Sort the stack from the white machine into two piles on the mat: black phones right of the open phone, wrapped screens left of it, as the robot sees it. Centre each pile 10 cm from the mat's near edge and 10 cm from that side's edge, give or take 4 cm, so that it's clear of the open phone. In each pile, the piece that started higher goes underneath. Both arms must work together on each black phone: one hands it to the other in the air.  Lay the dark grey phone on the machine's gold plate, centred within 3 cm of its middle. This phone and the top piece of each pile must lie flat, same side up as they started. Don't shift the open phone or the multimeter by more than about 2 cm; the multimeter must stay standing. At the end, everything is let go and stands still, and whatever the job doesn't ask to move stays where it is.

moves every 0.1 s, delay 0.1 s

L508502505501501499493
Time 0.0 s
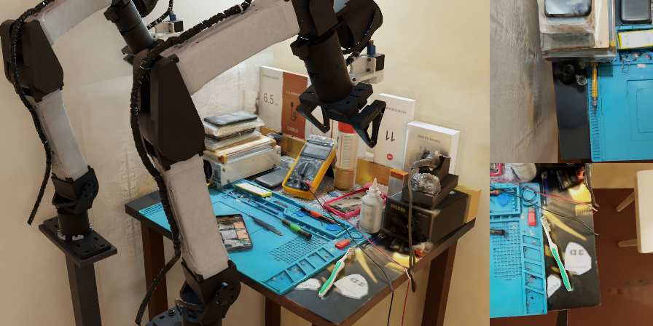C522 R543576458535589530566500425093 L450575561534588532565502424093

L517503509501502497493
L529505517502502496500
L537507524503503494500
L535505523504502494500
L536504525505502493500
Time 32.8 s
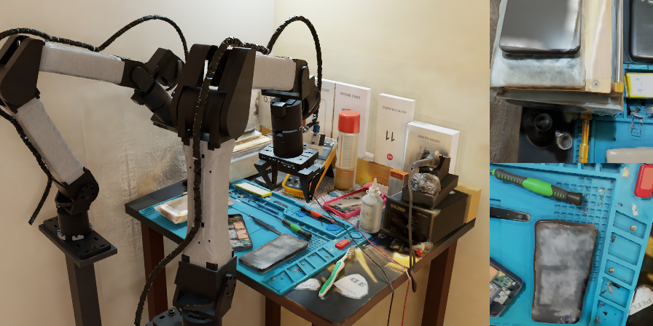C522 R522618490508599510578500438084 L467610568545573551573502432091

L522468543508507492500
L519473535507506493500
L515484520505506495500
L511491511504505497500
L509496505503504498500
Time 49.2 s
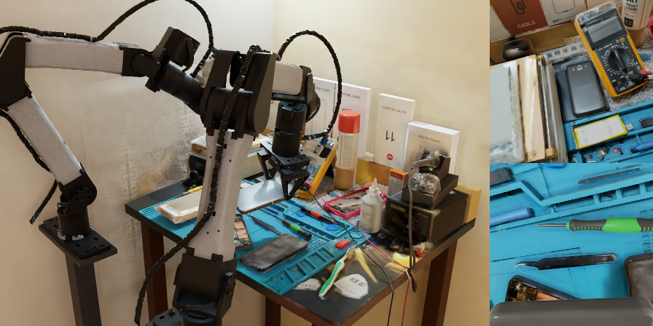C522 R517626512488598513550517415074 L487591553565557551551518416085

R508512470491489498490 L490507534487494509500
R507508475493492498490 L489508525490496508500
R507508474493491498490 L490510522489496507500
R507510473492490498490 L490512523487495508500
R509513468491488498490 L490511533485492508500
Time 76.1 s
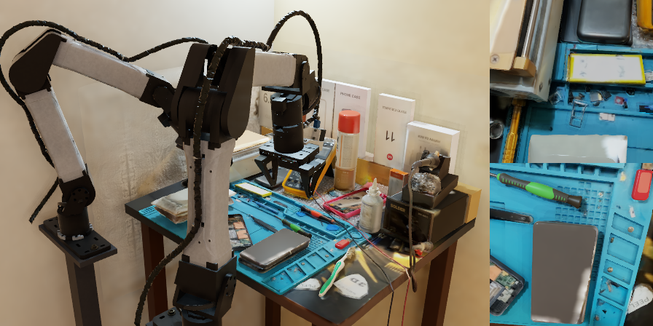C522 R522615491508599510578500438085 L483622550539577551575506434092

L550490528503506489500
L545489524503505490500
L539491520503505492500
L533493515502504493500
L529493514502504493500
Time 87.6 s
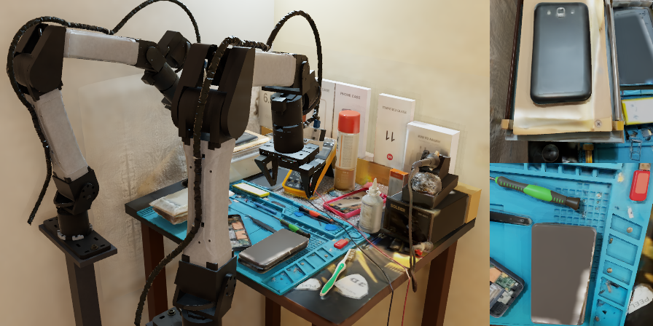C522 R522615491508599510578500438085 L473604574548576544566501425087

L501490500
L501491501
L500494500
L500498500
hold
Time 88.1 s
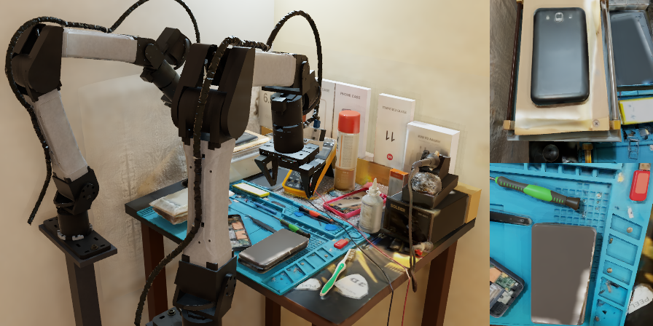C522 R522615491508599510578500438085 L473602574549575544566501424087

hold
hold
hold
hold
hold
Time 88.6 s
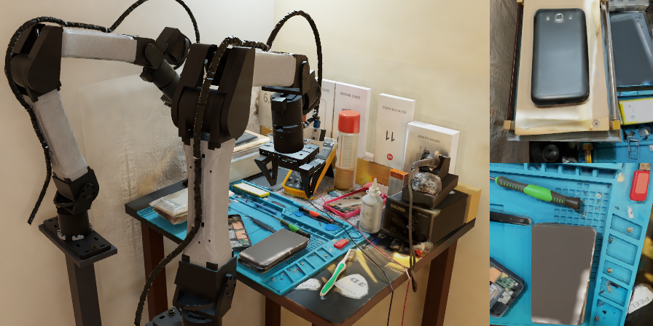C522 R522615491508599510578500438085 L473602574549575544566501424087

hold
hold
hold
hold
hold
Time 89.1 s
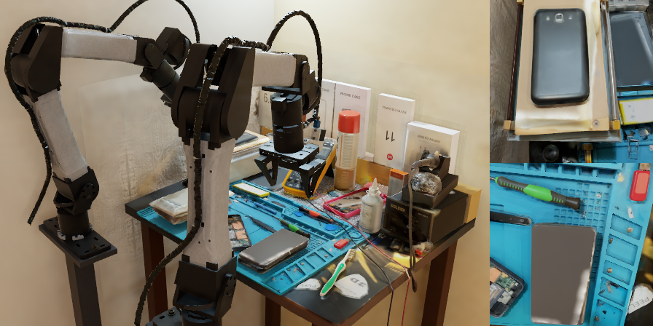C522 R522615491508599510578500438085 L473602574549575544566501424087

hold
hold
hold
hold
hold
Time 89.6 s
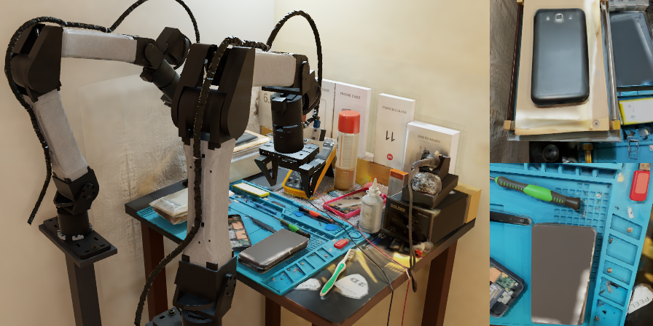C522 R522615491508599510578500438085 L473602574549575544566501424087

done
